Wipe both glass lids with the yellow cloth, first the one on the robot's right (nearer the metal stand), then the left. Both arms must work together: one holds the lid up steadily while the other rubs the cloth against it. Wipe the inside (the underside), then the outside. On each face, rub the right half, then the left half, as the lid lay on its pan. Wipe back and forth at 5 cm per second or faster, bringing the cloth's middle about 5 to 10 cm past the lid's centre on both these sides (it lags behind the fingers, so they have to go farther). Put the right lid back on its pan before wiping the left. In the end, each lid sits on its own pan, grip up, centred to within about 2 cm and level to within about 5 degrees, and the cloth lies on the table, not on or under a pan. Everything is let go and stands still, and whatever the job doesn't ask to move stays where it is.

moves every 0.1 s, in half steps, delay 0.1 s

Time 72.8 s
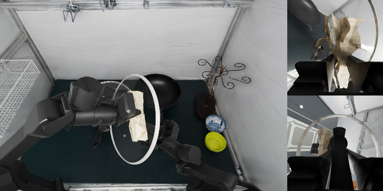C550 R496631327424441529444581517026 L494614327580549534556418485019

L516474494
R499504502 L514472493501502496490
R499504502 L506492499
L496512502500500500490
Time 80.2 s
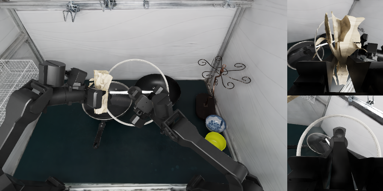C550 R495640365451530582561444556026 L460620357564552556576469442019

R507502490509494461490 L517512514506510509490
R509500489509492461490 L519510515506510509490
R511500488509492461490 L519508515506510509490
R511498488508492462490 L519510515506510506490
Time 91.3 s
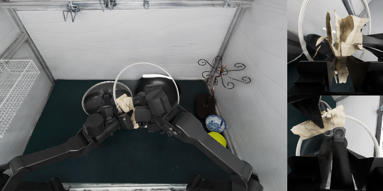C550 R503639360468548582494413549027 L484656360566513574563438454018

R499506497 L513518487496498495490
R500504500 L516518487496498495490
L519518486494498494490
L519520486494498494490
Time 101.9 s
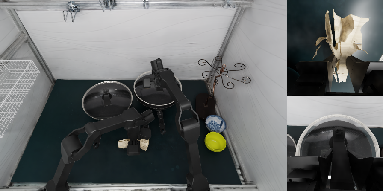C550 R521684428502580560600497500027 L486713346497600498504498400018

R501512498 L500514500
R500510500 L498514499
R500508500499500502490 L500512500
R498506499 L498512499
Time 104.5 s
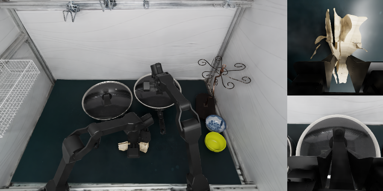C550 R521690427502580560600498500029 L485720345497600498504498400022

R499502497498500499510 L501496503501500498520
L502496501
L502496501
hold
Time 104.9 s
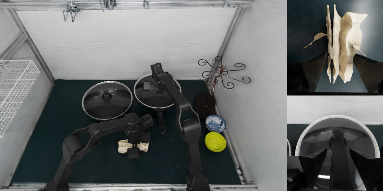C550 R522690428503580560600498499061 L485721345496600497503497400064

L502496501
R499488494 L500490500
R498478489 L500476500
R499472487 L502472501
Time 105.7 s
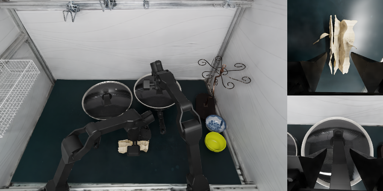C550 R521684425503580560600497499061 L485714345496600497503498400064

R499474483500496500500 L496472502
R498476482499492497500 L493472503500494500500
R497478479498490496500 L489476502502492501500
R496482478499488494500 L485476504502488501500
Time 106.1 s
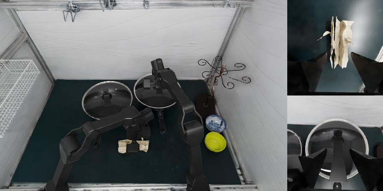C550 R521679422502580560600497501061 L485709346496600497505498400064

R493484474499486494500 L481478507502488501500
R493484474499484494500 L481478507503486499500
R493484474497482493500 L478478507503486502500
R493488474497484493500 L481478507503486502500
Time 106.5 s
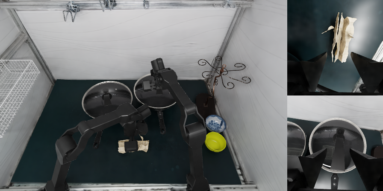C550 R520675417498581559599493513061 L481704347496600499515500401064

R493488474497484493500 L480478508502488501500
R493490471496484495500 L483478508503488499500
R493492471494484494500 L482480509503488499500
R494492472497484493500 L482480509504486501500
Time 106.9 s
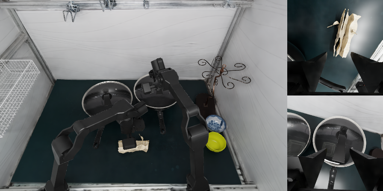C550 R519673411495583556596489524061 L477699349495600501523502403064

R494494472497484493500 L480480508503486502500
R497498469494484494500 L480480508504486501500
R498502470493486493500 L482478509506488499500
R498504470492486494500 L481480511503488499500
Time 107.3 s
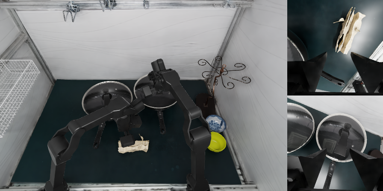C550 R518672406493585553593486535061 L473695350495600503532505405064

R498506470493486496500 L481482511503486499500
R498506470494484494500 L479482513506486499500
R498506470494486494500 L481484511504486501500
R497508472492486494500 L479484513503486499500
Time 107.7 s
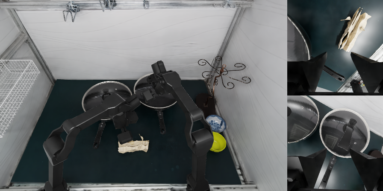C550 R518673401491587548589485543061 L470692353495600505540507409064

R496510471492486494500 L480484516504484498500
R496510473492486494500 L480484516504484498500
R493512474493486493500 L482484517507482497500
R493514474493488493500 L483484518507482497500
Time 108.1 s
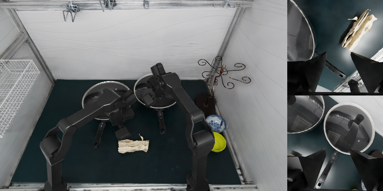C550 R517675395490590543583484553061 L466689355495600507549509413064

R493516474493488493500 L482486517507482497500
R491518474490488493500 L481486518507482497500
R488518478490486493500 L482486519507482497500
R488518478491486492500 L484486521507482497500
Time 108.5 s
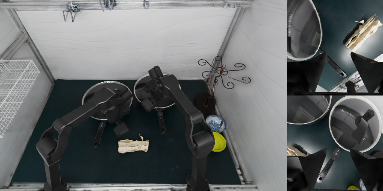C550 R516678389491593536577483562061 L462686359495599512561512421064

R487518479493486493500 L486486522508482498500
R487518479493486493500 L484488521509482497500
R488516478493486493500 L484486521508482496500
R488518478493486493500 L484488521508482496500
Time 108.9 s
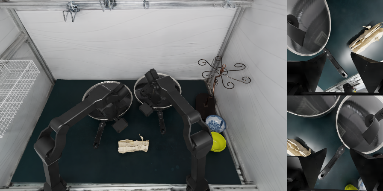C550 R513681385492595530570484570061 L459683363495598517570516430064

R487518479492486494500 L484486521508482496500
R487518479492486494500 L484486521508482496500
R488516478492486494500 L484488521508482496500
R489516476493486493500 L484486521508482496500
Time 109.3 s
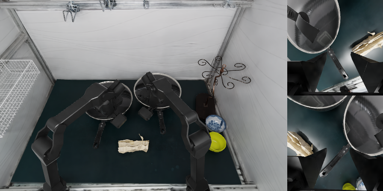C550 R511685381494597524562485577061 L456681367495598522579517441064

R489516476493486493500 L482488519508482496500
R488516475492486494500 L484486521509482494500
R491516477492486494500 L484488521508482496500
R491516474492486494500 L483486518508482496500
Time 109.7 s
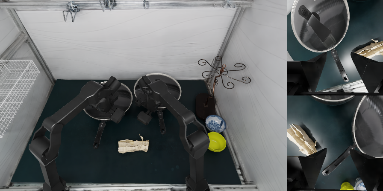C550 R508687377495598519554486583061 L453678371495596526585518450064

R489514476492486494500 L483486518508484496500
R488514475491488496500 L483486518508484496500
R491512474492488497500 L484486521507482493500
R492514473492488497500 L484486521507482493500
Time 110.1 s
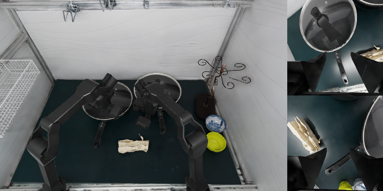C550 R506691371497599512545490589061 L449676375495595531591517463064

R492512473492488497500 L485484519507482493500
R489510476494488498500 L482486519508480496500
R488510475496490499500 L482486519507480497500
R487512472494488498500 L484486521507480497500
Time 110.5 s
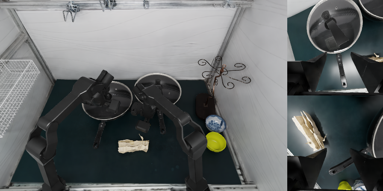C550 R505693366498600507538494592061 L446673379494593536596515477064

R488510475495488497500 L484486521505480496500
R489510476497490498500 L486490522505480496500
R488512478497490498500 L487492523506480494500
R487514477497488498500 L492494523506482494500
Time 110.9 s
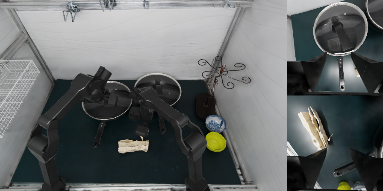C550 R502695361499600504531497595061 L442671383491592538599514491064

R486512478498488499500 L491496525506482494500
R485514476498488499500 L494496523505482496500
R483512479498490499500 L495498526505482496500
R483514482497490498500 L503500524507484497500
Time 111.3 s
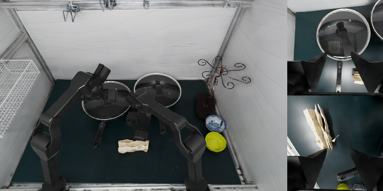C550 R499698357500600502523498597061 L441670388488591541599511504064

R483514482499488497500 L504502522507486497500
R483516482499488497500 L504504522507486497500
R482516483499490497500 L507504522505488496500
R486514486498490499500 L509504518505488496500
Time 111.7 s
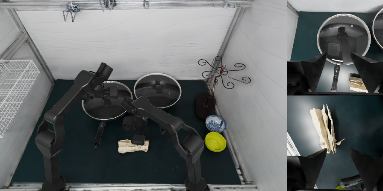C550 R496700353501600501516499599061 L441670392486589543599509513064

R491510489498494499500 L507502512504492498500
R489508491498494499500 L506504509501492498500
R489508491498494499500 L508504510501492498500
R488510489498494499500 L508506510502492497500
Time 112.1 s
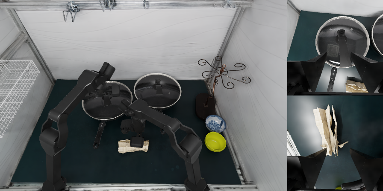C550 R494703351502600500510500599061 L443671395484588545598507520064

R489510491499494502500 L506504509502494497500
R489510491499494502500 L504504508501494498500
R493508493 L507504507503496499500
R493506493498496499500 L506504506503496499500
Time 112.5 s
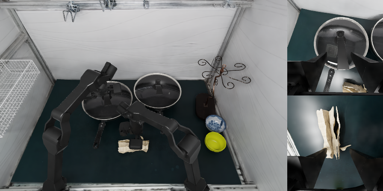C550 R492705349502600500506500600061 L444672397484588545597505525064

R494506494 L506504506501496498500
R494506494500496500500 L504502505
R494506494500496500500 L504504505501496498500
R493506496500496500500 L504504505
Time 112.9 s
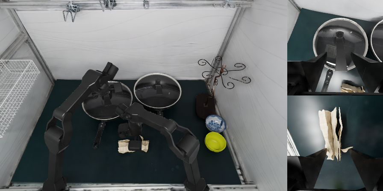C550 R491706348502600499504501600061 L445673398483587546596504527064

R495502497 L502502504500496500500
R496502495500498500500 L502502504500496500500
R496504495500496500500 L502502504
R496506495 L504504505501496498500
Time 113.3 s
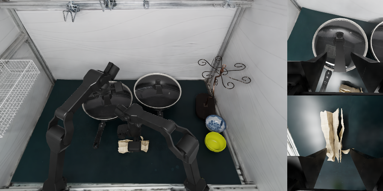C550 R490707347502600499502501600061 L446673398482587546595504530064

R494506494500496500500 L507504504501496498500
R493504496 L504502505502496497500
R493506496499496502500 L504502505502496497500
R496506495 L503506502
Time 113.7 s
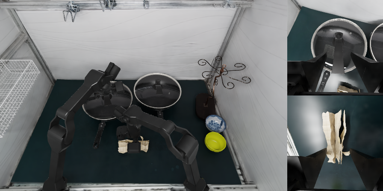C550 R489708346502600499500501600061 L447674399482587546595502532064

hold
hold
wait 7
L498510506502500501492
L497520512502502501492
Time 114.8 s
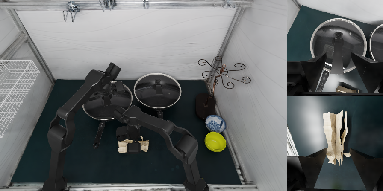C550 R488708346502600499499501600061 L447675400482587546594501533061

L497528515502504501500
L497524512503504502500
R496508499501500498525 L498522511
R489516498500500500525 L499522509502502501500
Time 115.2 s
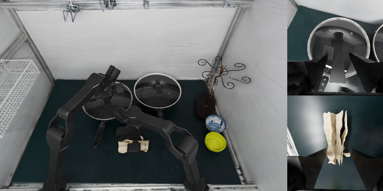C550 R488709346502600499499501600067 L446680402483586548595502531056

R491516499500500500513 L498514506
R494516501 L497516505502502501500
R496518499 L496514507
R494518501 L496518507
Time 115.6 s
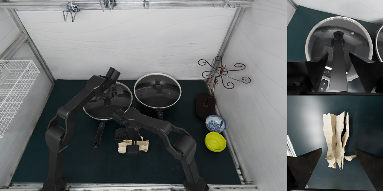C550 R487711345502600499499501600086 L446683403483586549595502530056

R497512501 L498510503
R497508501 L501510503500502500500
R500510500 L498508506
R500512500 L498510506
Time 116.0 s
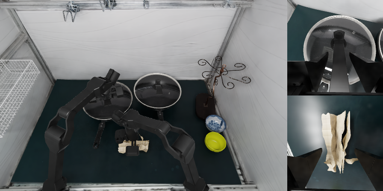C550 R486714345502600499499501600086 L445686404483585549595502530056

R500512500 L497512505
R499512502 L501510503
R500512500 L501510503502502501500
R500510500 L499510504
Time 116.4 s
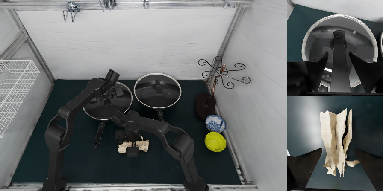C550 R486717345502600499499501600086 L445688405483585550596502529056

R499508502 L499510504
R499508502 L499506504
R500510500 L499508504
R500510500 L499508504
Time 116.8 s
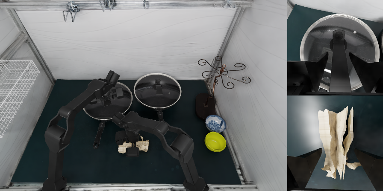C550 R486718345502600499499501600086 L445689406483585550596502529056

R502510501 L497508505
R500508500 L498508503
R500510500 L499506504
R499506502 L501508503
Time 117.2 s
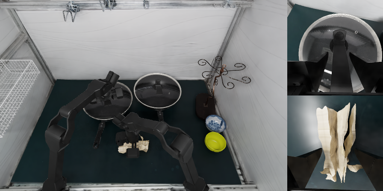C550 R486720345502600499499501600086 L444691407483585550596502529056

hold
hold
R500500500500500500460 L500500500500500500460
R500500500500500500460 L500498500500500500460
